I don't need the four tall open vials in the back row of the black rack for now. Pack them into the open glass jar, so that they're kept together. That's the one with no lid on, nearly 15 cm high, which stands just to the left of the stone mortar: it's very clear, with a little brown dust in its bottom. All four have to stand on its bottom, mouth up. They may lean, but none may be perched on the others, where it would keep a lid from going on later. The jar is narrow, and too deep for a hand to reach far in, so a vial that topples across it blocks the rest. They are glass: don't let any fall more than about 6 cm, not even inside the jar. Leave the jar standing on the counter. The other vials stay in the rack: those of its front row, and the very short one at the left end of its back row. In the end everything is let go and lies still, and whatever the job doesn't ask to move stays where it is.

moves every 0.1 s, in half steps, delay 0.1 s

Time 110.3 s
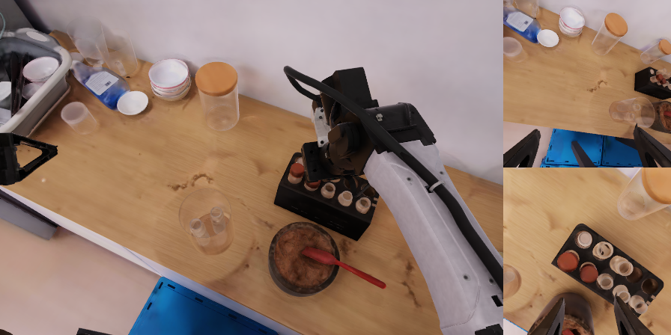C561 R539634324495593537598497522048 L417602315542569559591466475092

R552498509505452505500
R544508511505448505500
R527530518503456505500
R514548521504466507500
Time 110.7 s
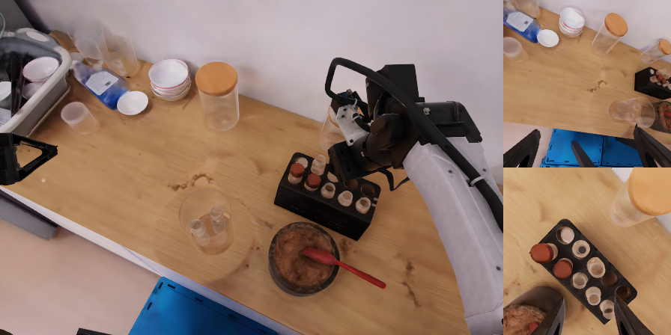C561 R550635326488592537592496539048 L417602315542569559591466475092

R498540515502478508500
R492544502498486507500
R492546500498490507500
R494548500496494507500
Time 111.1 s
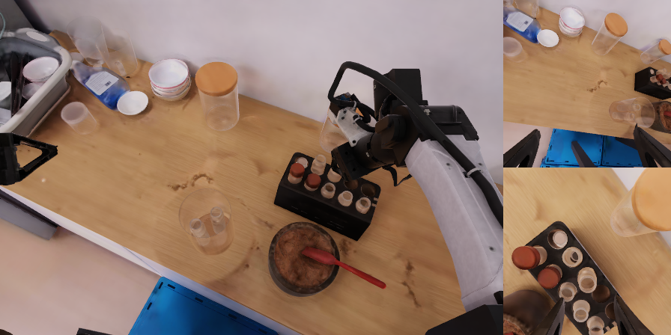C561 R550640330485591538589495546048 L417602315542569559591466475092

R495546495494496508500
R495538495496496507500
R495530495496496507500
R495528495496498507500
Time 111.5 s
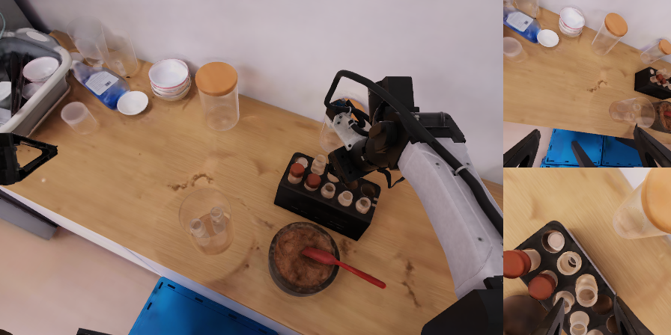C561 R550645331485591538588495547048 L417602315542569559591466475092

R495530495498498507500
R497532495498498507500
R496532493496498507500
R496526493496498507500
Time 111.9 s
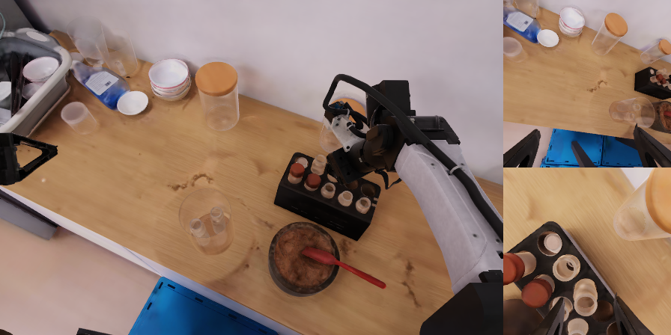C561 R550647332485591538588495547048 L417602315542569559591466475092

R496522491496498507500
R496518491496498507500
R496516491496498507500
R496516491496498507500
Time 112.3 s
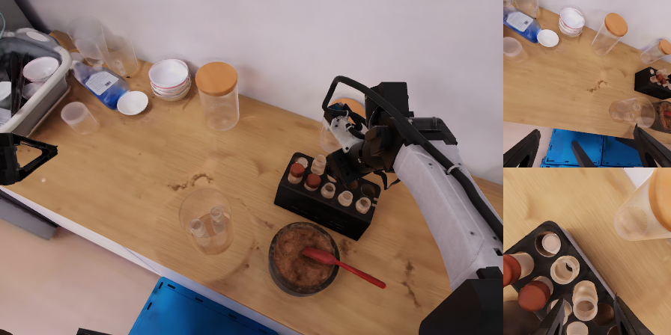C561 R550648332485591538588495547048 L417602315542569559591466475092

R496514491496498507500
R496514491496498507500
R496514491496498507500
R496514491498498507500
R496512491498498507500
R496510493497498505500
R498506494
R498506494
